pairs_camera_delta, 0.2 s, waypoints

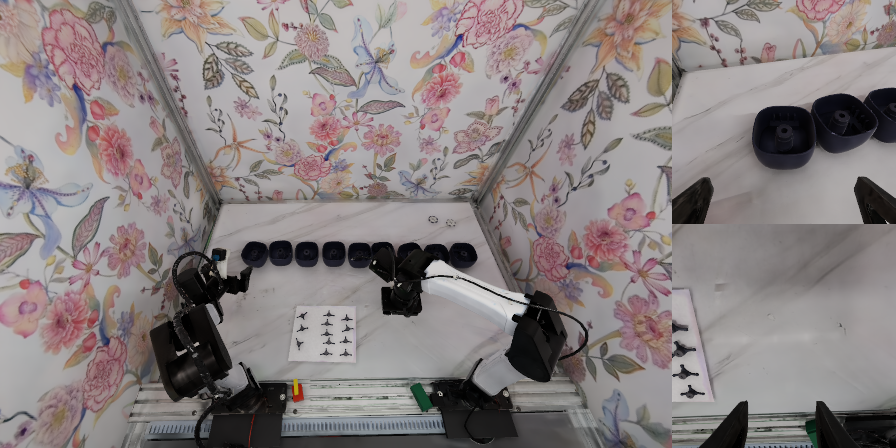R 173 252 812, 1 63 78, 100 3 -3, 47. L -324 136 914, 23 -47 85, 97 17 -16, 96. Camera 910, 0 -64 -77

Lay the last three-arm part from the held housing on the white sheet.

done
